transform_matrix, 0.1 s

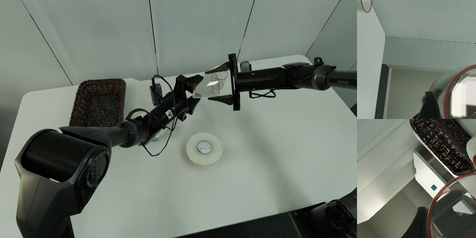R 410 -100 246, 38 86 -35, -67 -1 -74, 72. L 410 -56 245, 56 -83 -5, 10 1 99, 66. Camera 1 96 711, 55 -13 -83, -22 -98 0
right matrix: 0.638 -0.672 0.375 0.410 -0.512 -0.006 0.859 -0.100 -0.575 -0.741 -0.348 0.246; gripper: 0.072
left matrix: 0.823 0.104 0.558 0.410 0.560 0.008 -0.828 -0.056 -0.091 0.994 -0.052 0.245; gripper: 0.066

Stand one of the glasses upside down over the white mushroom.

right matrix: 0.639 -0.671 0.375 0.410 -0.511 -0.006 0.860 -0.100 -0.575 -0.741 -0.346 0.246; gripper: 0.100
left matrix: 0.823 0.105 0.558 0.410 0.561 0.007 -0.828 -0.056 -0.091 0.994 -0.054 0.244; gripper: 0.050
